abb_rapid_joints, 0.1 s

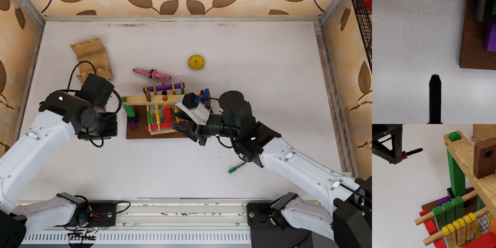R joints 38 78 41 10 -35 -7, 246 7 193, 23 90 -37, 94 -30 -15, 35. L joints -22 80 62 -66 -3 -27, 235 220 131, 12 1 -99, 9 -100 0, 12. Camera 7 -18 856, 33 0 -94, 0 -100 0
T_ROB_R: MoveAbsJ [37.9,78.2,41.2,9.9,-34.6,-6.6], vmax, fine, tool0;
T_ROB_R: g_MoveTo 34.7;
T_ROB_L: MoveAbsJ [-22.3,79.8,62.1,-66.3,-3.1,-27.1], vmax, fine, tool0;
T_ROB_L: g_MoveTo 12.0;

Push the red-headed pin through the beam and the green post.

T_ROB_R: g_MoveTo 34.6;
T_ROB_L: MoveAbsJ [-30.3,79.8,67.4,-69.7,-5.1,-33.4], vmax, fine, tool0;
T_ROB_L: g_MoveTo 0.0;
